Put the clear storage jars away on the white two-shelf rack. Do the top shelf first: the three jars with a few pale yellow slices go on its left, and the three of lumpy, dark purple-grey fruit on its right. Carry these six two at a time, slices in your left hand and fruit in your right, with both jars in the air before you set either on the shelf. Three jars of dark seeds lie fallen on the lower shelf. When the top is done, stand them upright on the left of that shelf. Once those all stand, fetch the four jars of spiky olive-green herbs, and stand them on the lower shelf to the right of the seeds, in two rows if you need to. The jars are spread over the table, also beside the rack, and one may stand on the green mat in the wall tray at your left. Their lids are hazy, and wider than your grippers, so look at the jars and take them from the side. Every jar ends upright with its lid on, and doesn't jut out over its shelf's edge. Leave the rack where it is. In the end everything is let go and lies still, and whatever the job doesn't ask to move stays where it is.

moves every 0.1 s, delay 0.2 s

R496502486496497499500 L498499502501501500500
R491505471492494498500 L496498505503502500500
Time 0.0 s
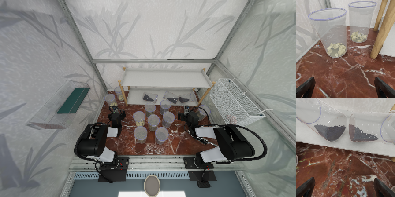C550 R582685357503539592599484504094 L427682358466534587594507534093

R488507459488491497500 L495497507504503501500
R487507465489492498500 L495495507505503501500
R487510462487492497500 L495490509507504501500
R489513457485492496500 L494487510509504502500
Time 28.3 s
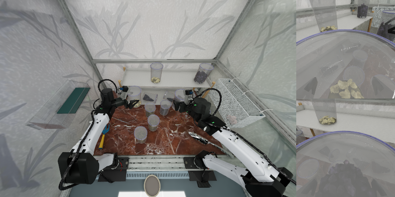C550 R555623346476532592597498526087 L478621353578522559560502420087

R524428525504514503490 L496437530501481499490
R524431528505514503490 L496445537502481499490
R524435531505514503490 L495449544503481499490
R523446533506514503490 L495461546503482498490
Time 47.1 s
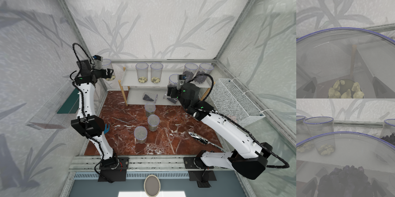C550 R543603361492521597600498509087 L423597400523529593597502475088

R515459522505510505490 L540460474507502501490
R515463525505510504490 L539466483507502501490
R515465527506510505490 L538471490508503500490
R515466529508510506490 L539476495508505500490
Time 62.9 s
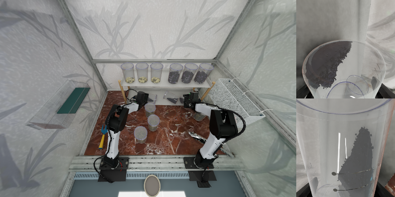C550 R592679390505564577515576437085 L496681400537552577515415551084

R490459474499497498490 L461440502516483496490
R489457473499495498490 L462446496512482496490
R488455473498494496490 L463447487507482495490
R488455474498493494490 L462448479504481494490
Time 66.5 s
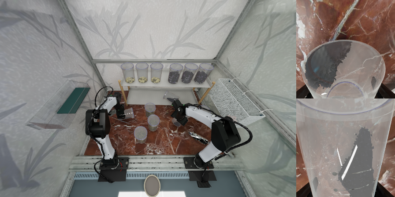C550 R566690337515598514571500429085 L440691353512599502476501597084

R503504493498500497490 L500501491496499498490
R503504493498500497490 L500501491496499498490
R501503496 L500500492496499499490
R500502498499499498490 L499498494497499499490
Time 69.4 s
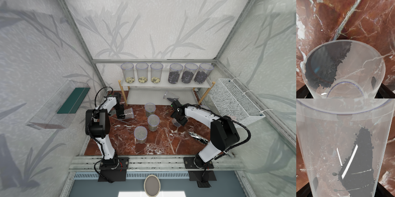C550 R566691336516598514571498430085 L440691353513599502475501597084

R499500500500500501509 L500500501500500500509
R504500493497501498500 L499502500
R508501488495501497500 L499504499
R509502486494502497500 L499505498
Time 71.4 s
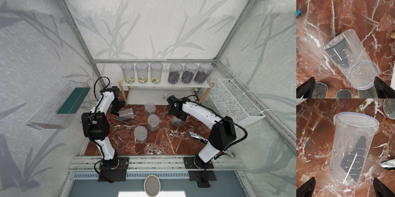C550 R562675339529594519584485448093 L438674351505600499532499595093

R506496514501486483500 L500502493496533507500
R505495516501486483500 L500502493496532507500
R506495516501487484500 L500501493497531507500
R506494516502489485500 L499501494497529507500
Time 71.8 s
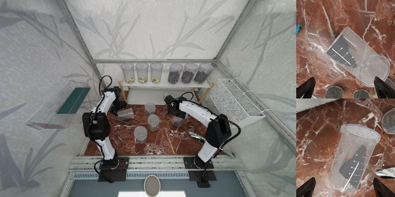C550 R561675343536590524588475459093 L439674349500600497557502582093

R506495513502491487500 L499501495497525506500
R505495512501491488500 L499501495497524505500
R504496512501491488500 L500501495498524505500
R504496511501492489500 L500501496498521505500
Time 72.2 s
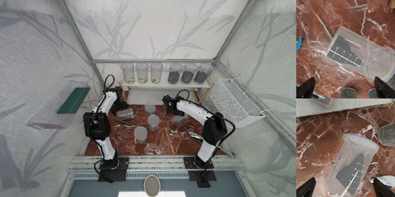C550 R562674347543586528589466469093 L440674349496600496575505566093

R503497511501491489500 L501501497498523505500
R503498511500490488500 L502501497498526505500
R503497510501493490500 L501501497498521504500
R503497508501496492500 L500501497499515504500
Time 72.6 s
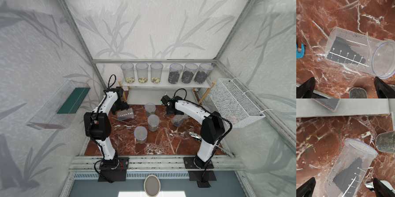C550 R561674349547583531588459478093 L441673349494600497586507550093

R504496506502498495500 L498501497499509503500
R504496504502499496500 L498501497499506503500
R505497503502500496500 L498501497499504503500
R505497503502500496500 L498501497499504503500
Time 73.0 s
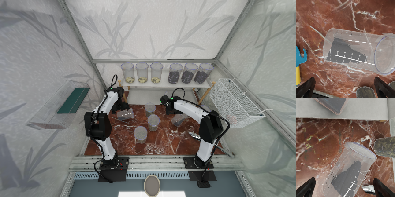C550 R561675350548581532588455483093 L441673349493600497591508540093

R504497503502500497500 L499501497499503503500
R503498502 L500501497
L500501497
L499501498
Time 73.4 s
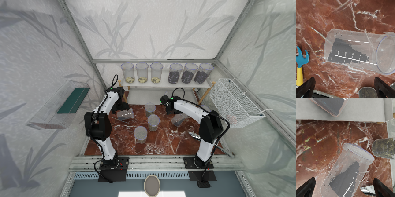C550 R562674351550580534586453483093 L441673349490600497592510537093

hold
hold
R499500504500496496500 L501503500500508501500
R498500509499493493500 L502505501500516502500
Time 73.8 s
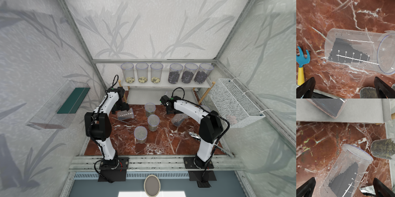C550 R562674351551579534586452482093 L441674348489599497593511536093

R496499513499490490500 L503504501500523503500
R495498516499488488500 L504501504500526503500
R495495517500487488500 L503499505500527504500
R496494517500487487500 L502499505500528504500
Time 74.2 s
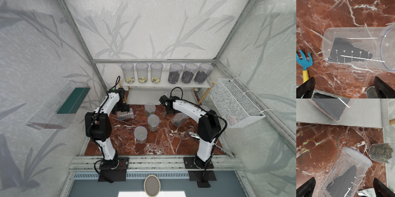C550 R562674354554576537584446488093 L442675347487599496597513522093

R496494518500487487500 L502499504500528504500
R495494518500488486500 L502499504500529504500
R495495518499488486500 L502498504500529504500
R495494518499488486500 L503498505500529505500
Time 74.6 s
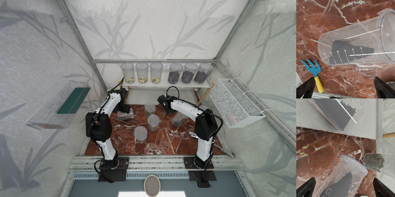C550 R561673358558569543577436499093 L443675347483599499598517495093

R495494518499488486500 L503498505500529505500
R495493518499488486500 L503499505500529505500
R494494518499488486500 L502499505499529504500
R494494518499488486500 L502499506499528504500
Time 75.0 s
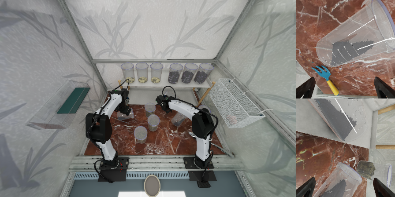C550 R560673363561562549567427509093 L444674346479598502592520467093

R494495518499488486500 L503498507499528504500
R494496518499488486500 L504499506499529505500
R494497517498488485500 L504498506500529505500
R494500516497489484500 L504498506500529505500
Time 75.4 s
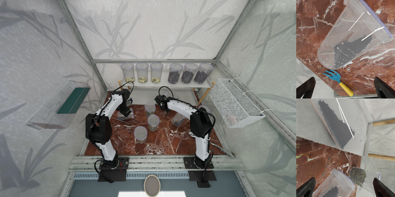C550 R559672368563555555555419518093 L444674346476597505579522443093

R494502515497489484500 L504498508500529504500
R494502515497489484500 L504498509499529504500
R494499516498490486500 L504500508499528504500
R494499517498490488500 L505501507499528503500
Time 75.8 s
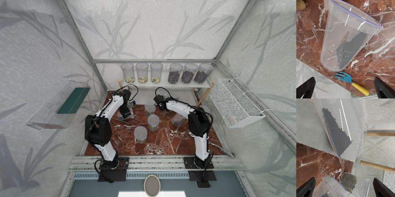C550 R558672373564548560541413526093 L445674346474596510559524423093

R494503517498493492500 L506501508499524502500
R496506515498495496500 L506499511500519501500
R498508513499497498500 L506499513501515500500
R499504511 L505499512501511499500
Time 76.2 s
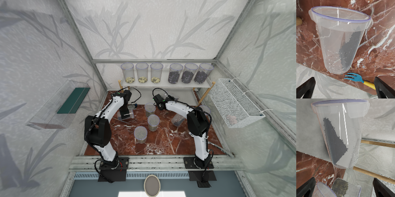C550 R555672377563543565529410532093 L446674346474596513537522410093

R499502511 L505502512501507498500
R500502511501500502500 L505505513500504498500
R501503511 L505507514500502498500
R502503511500501502500 L504509515499501497500
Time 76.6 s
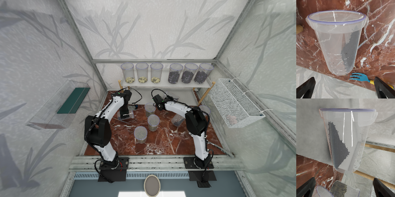C550 R554674379562542566525410534093 L446674346475596514526521406093

R502502508 L504509514
R502502506 L504507513
R502502504 L505505511
R502502503 L505504511
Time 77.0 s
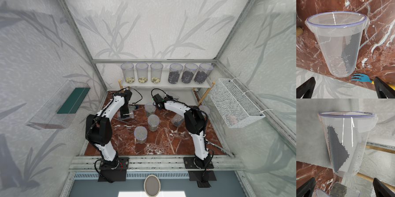C550 R554674381562542566526409534093 L446675347474596513524520405093

R502502503 L505505511
R502502503 L504505511
R502502503 L503505509
R501502502 L502503506
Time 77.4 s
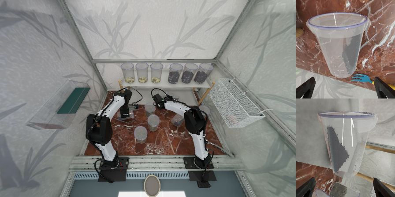C550 R554674381562542566526409534093 L446676348475596513524520405093

R500502501 L500501503
R498501501 L499499502
hold
hold
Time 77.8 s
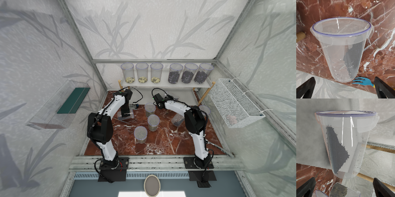C550 R555675382562543565527410534093 L447677350477596514525519405093

hold
hold
R502507509500504500500 L500511504497501500500
R505514519500508500500 L500522509494501499500
R509518525500509500500 L500531510492501498500
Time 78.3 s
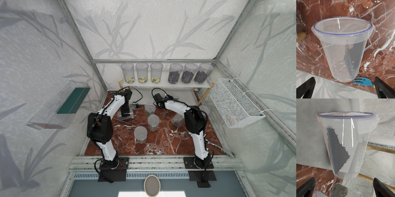C550 R554675383562544565527410534093 L447677350477596514525519405093

R514517521499507498500 L500531507492501498500
R514511514499505498500 L501523504494501498500
R510505512500502498500 L503516504496501498500
R506503511 L503513503496501498500
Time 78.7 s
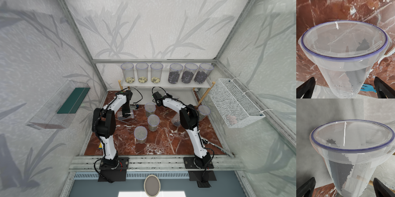C550 R557681391566544561531410532093 L447687353478597505525511404093

R505505510 L502512501496501498500
R504506510 L501512499496501498500
R502506507 L501508498497501499500
R500507506 L501507498
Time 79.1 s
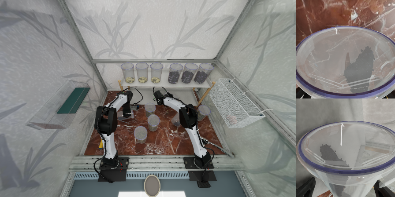C550 R558681395567543560531410530093 L447690354480598503525508403093

R500509506 L501508499497500499500
R500510508 L501510499497500499500
R500510507 L501510499496500499500
R499510504 L501507498
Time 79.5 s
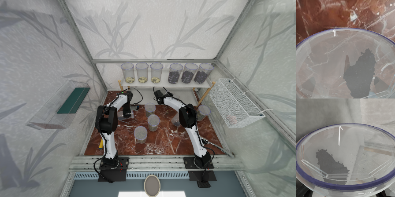C550 R559681397568542561530409529093 L448692354480598501525506403093

R498510501497499500500 L501503498
R498510499497499500500 L500501498
R498510499497499500500 L500501498
R498510498497499500500 L500501498
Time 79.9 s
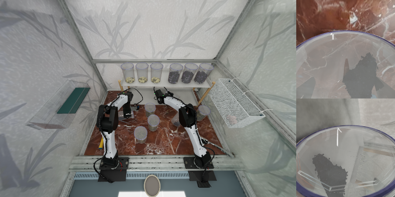C550 R560681399568541560530409528093 L448694355481598499525504403093

R498510498497499500500 L500501498
R498510498497499499500 L500501498
R499509498497499499500 L500501498
R499509498497499500500 L500501498
R499509498497499500500 L500500498
R499509498497499500500
R499508498497499500500
R498508498497499500500
R498509498497499500500
R499508498497499500500
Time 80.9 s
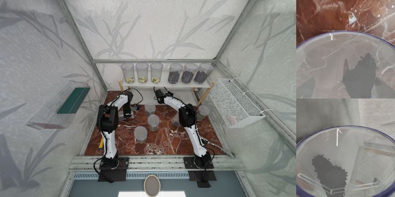C550 R560681399568541560530409528093 L448694354481598498525503403093

R499509498497499500500
R499508498497499500500
R499509498497499500460 L500500500501500500460
R499508498497499500460 L500500500501500500460
R498511497496498501460 L500500501501500500460
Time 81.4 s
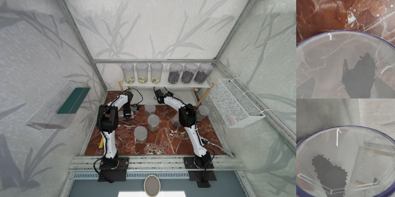C550 R560681399568541560530409527089 L448694354481598498525503403090

R498511497496498500460 L500500501501500500460
R498511497496498500460 L500500501501500500460
R500491492499500498490 L502488498505499499490
R501470488503501497490 L504476495509497498490
